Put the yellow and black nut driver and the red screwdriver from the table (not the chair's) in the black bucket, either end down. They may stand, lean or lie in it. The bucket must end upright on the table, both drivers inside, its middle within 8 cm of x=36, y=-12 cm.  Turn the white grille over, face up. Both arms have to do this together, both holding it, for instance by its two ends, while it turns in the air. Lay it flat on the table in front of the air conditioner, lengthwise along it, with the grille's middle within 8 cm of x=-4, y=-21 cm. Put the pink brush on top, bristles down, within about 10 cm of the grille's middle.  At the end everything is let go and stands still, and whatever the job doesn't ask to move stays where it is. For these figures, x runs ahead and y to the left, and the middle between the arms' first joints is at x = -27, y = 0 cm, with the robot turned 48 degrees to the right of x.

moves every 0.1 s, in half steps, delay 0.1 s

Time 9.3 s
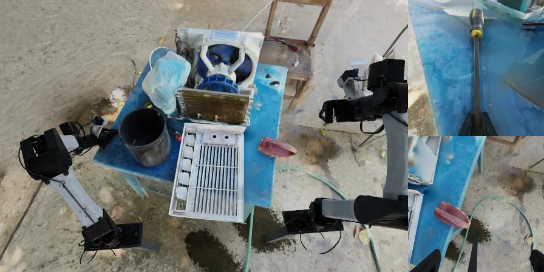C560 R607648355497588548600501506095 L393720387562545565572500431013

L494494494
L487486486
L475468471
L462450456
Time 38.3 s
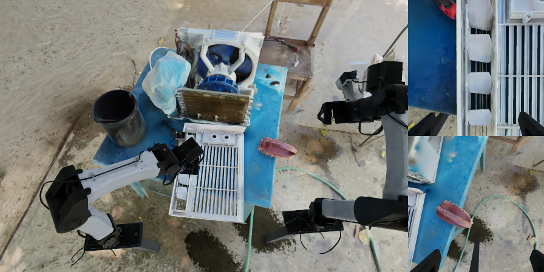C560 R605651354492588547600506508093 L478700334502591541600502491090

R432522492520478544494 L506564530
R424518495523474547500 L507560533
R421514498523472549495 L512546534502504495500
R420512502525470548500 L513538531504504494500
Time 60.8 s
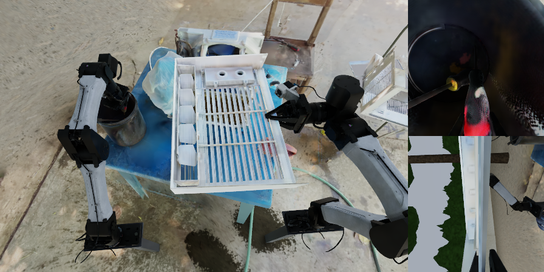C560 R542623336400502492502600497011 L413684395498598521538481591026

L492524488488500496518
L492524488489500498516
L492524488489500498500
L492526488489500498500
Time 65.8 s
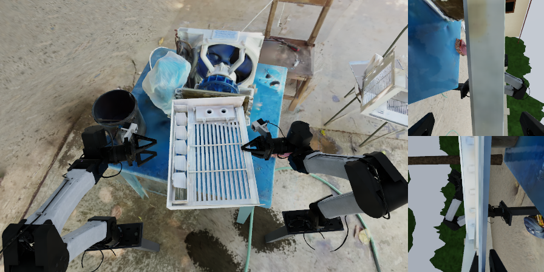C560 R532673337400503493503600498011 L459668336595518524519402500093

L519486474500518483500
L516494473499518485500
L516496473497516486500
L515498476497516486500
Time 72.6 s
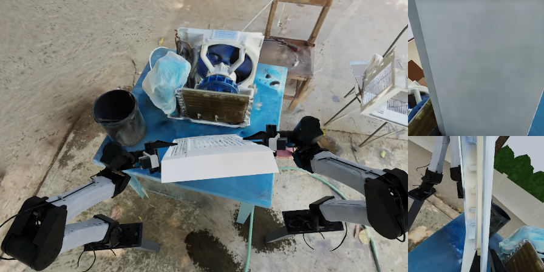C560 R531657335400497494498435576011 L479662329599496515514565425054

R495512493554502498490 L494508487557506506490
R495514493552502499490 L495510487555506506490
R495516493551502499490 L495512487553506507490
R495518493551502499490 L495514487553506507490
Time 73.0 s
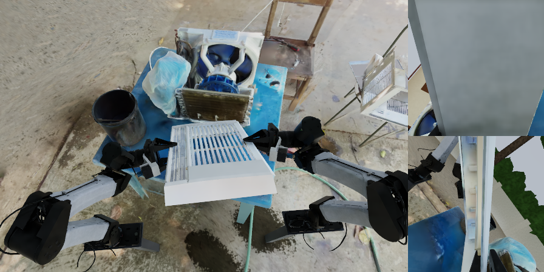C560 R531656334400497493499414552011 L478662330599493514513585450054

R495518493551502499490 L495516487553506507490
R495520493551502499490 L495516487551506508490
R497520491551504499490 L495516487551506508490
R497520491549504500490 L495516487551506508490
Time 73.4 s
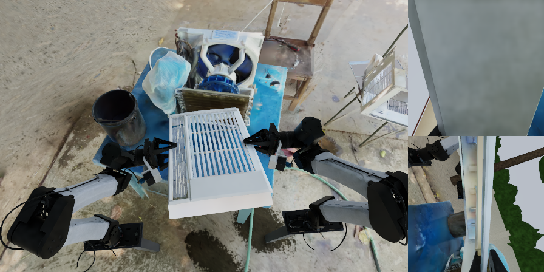C560 R531656333400496492501403524011 L478661330599491512511597477054

R497520492542504498490 L498518488543506508490
R497518497533504497490 L496516489534506507490
R496516499518504496490 L497516491519506506490
R496518501505504496490 L497518491506506506490
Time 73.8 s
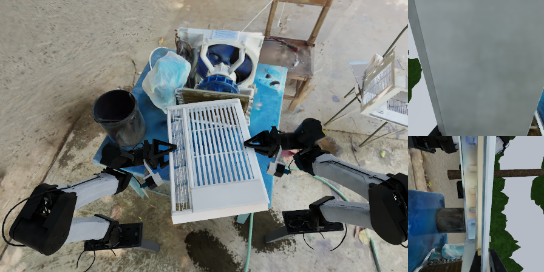C560 R531656331400497491503400500011 L478661330599491510509600501054

R495518504494504496490 L497518491498506505490
R496518506490504495490 L497518491491506505490
R496518506488504496490 L497520491489508506490
R496518506487504494490 L497520491489508506490
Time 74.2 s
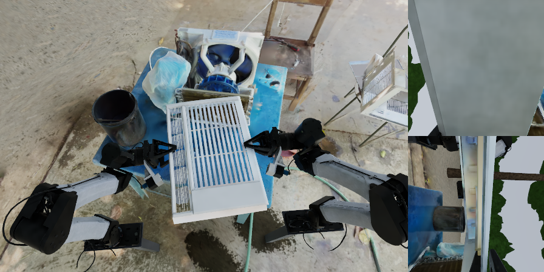C560 R531656331401497490504400497011 L478661330599491510509599505054

R498518505487504494490 L499520490489506504490
R498518505487504494490 L499520490489506504490
R499516504488504496490 L499518492489504504490
R500516506488504496490 L499518492489504504490
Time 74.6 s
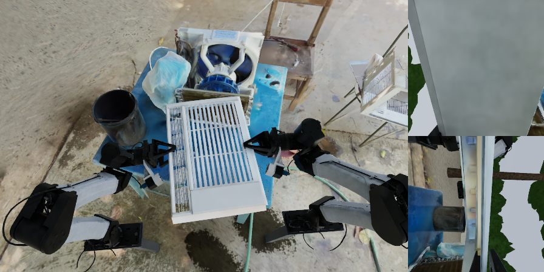C560 R531656331400497491503400497011 L478661330599491510509599505054

R500516506488504496490 L501516491491504503490
R500514506490504495490 L501514491491504503490
R500512506490504497490 L501514491492504503490
R500510506492504496490 L500512494492504503490
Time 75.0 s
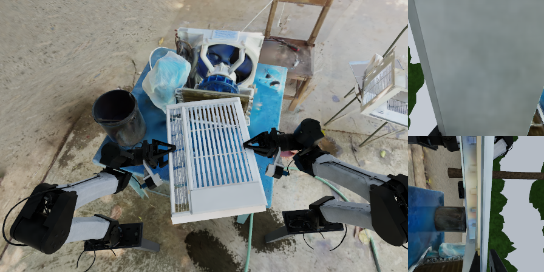C560 R531657331400498491502400499011 L478662329599491510509600503054

R500508506495504498490 L500510494494504502490
R500504506 L501508496
R500502506 L502506495
R500500506 L501504496
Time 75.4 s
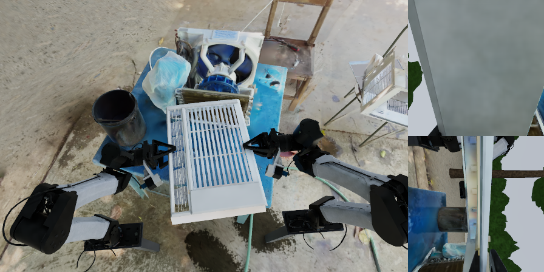C560 R531658331400499491501400501012 L477662329599492510508600500054

R500498506 L501504496
R500498506 L501504496
R502498506 L501502496
R501498504 L501502496
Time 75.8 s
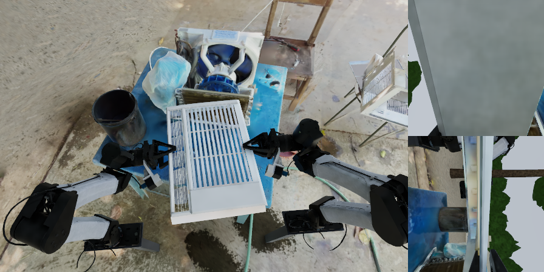C560 R531658331400499491501400502012 L477663329599492510508600499054

R501498504 L501502496
R501498504 L501500496
R501496504 L501500496
R501496502 L501500496
R501496502 L501500496
R500496500
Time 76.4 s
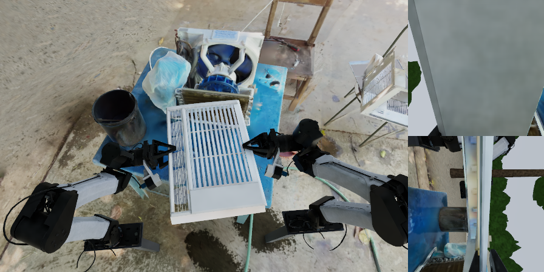C560 R531658331400499492501400502012 L477663329599492509508600499054

hold
R501496502501500502539
R501496502501500502539
R499494498503498501528 L501496497
R500490494508494504500 L500474500513498495490
R499486492510494505500 L500472500515498495490
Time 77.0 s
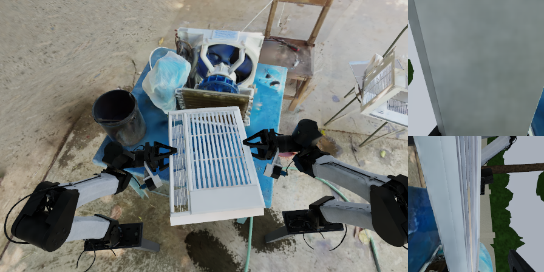C560 R531660332400500495499400506050 L477667329600496508505600493054

R499486492510494505500 L500472500513498495490
R499488492510494503500 L500472500513498494490
R516494499506496500500 L501476502511498494490
R532500506502500495500 L501480502509498495490
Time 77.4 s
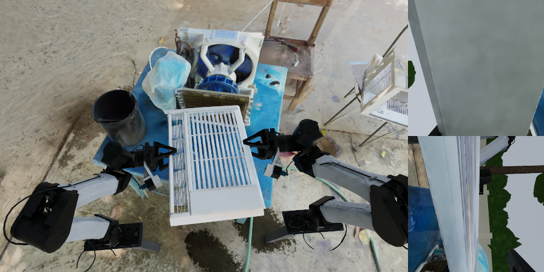C560 R531658332400499494501400502050 L477666328600495507505600496054

R558502508499506490500 L500482506507496495490
R575504502493506486500 L498484513505492496490
R559508492489502487500 L498486520503488497490
R559512499478506486500 L496490520499488498490
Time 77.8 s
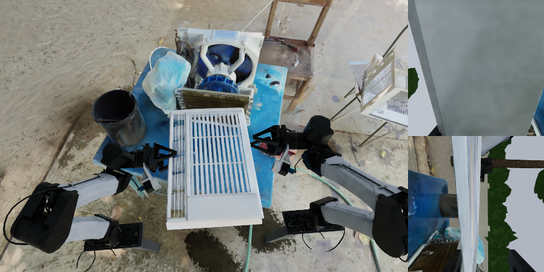C560 R542655338400502506498400495051 L478665326600494502506600499054

R559528505464510487500 L497490522501488497490
R546532499463506490500 L497488522503488497490
R541530507459510491500 L501490510503482497490
R534532513453512493500 L507492495504476499490
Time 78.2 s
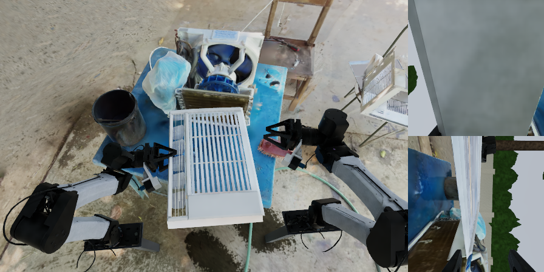C560 R550656342402507516493400503051 L478665327600494506506600497054

R545528527451520492500 L510498475503464501490
R552534535446528491500 L515512457501456504490
R554540528444528490500 L515524457498452507490
R556544521442530491500 L511528471497446510490
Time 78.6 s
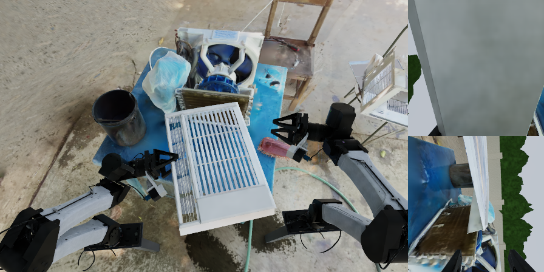C560 R559655351406515531490402517051 L481662318598493520508600500054

R555544513440528491500 L506528492497442510490
R554546504439528494500 L499524503500440511490
R549548496435526497500 L494518508503440508490
R545550489434526498500 L493506509508440504490
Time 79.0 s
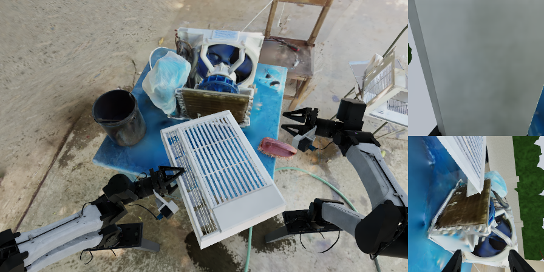C560 R570658357415527545490408537051 L485669311591503541499600495054

R535552484432522500500 L491490510510442499490
R529552479432522500500 L491472510514442493490
R521554476430520501500 L490458514514438487490
R515554471429522503500 L491450518513436483490
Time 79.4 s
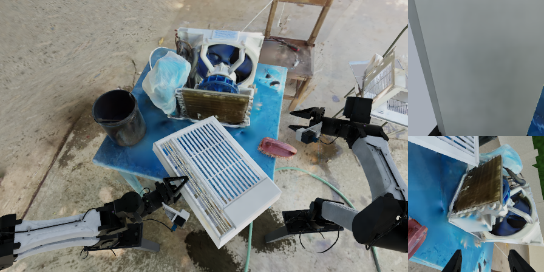C560 R577662359423541549492418557051 L485678308578515560486599494054

R509554471427522504500 L491436524515434476490
R505556471427522504500 L495416527513432466490
R498556471427524504500 L498404530513432457490
R494558470427524504500 L497408528509432452490
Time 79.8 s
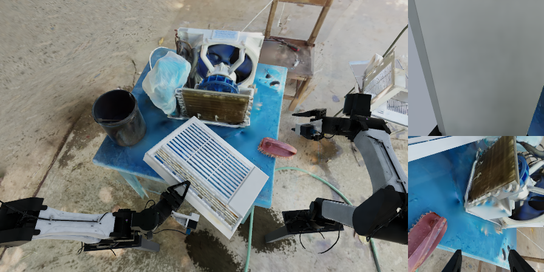C560 R581668361432555548499434575051 L486681309558516580476597498054

R487558469429524502500 L495426527504434456490
R489556468430526501500 L489448523501434461490
R491554467432528498500 L489486523500440470490
R492554465433528496500 L487522524498446477490
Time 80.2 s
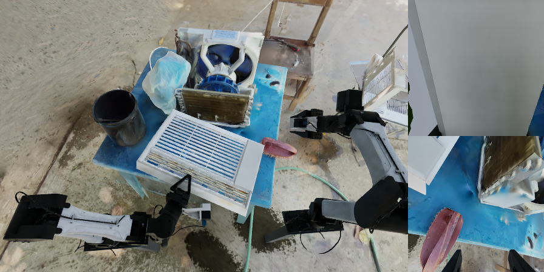C560 R581674361440568541508453588051 L487674312533507594490599496054

R494552464435530495500 L487558524497462486490
R495554461434532493500 L484578522497476492490
R496552459435534491500 L485578518497486492490
R498550458437534488500 L484574516499488492490
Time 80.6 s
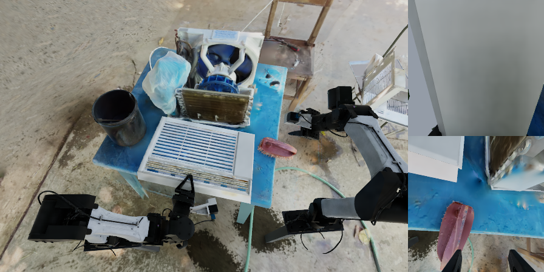C560 R582680362451580534519472594051 L487686314521509597491599493054

R499548456440536487500 L485570512499492490490
R503548454442536484500 L488568508500492487490
R504546452445538481500 L487566506500494487490
R505544454447538480500 L487564506500494487490
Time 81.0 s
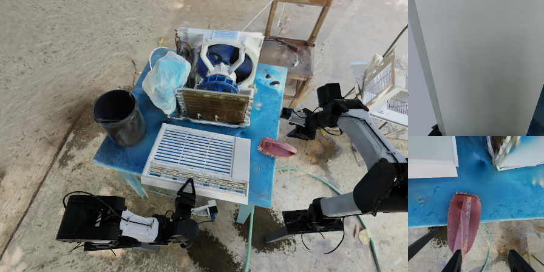C560 R583685363465590526534486593051 L487698315520510597491599491054

R503534453455528486500 L485542505500494487490
R501524453464518493500 L483536506501494496514
R496516453470510500500 L481536507501496502514
R492514452475504502500 L481542507499496504522
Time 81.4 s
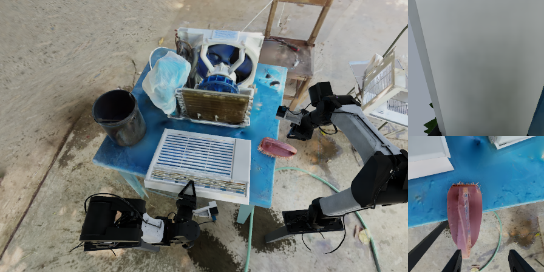C560 R585688362474594522544491589051 L487702315520509598501600491067

R488512453476500504500 L480552505500496511510
R486512454477498506500 L480552505498496511514
R487510458479498505500 L480550505496498512509
R488508466482498504500 L483544506496498514500
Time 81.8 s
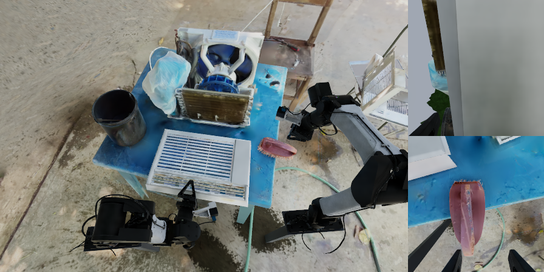C560 R584688360475595518545495589051 L487707315519510598502599489086

R491506474487498505500 L483538506497498516500
R492502484493498505500 L483542506498498518509
R497500492 L482544504496500518509
L482548504496500518505
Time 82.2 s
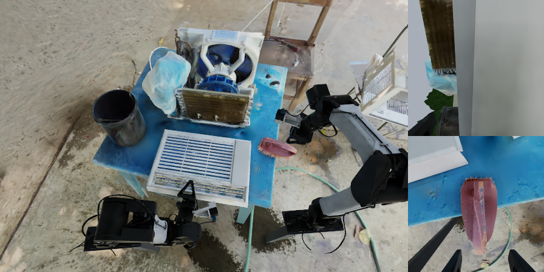C560 R583689357473595513544501590051 L487708315519511598504599488095

L482546504496500518500
L482542504496500520500
L482538504496502520500
L482534504496502520500
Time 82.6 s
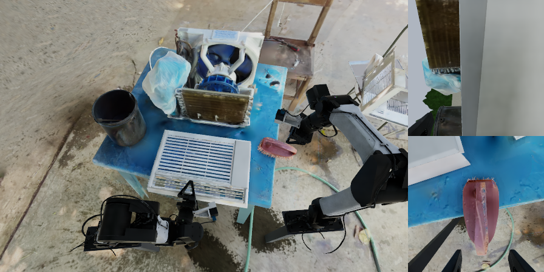C560 R583689357472595512544501590051 L487710315518511598504599488095

L484532503498502520500
L482532504498502520500
L482532504498502520500
L484526503498502518500
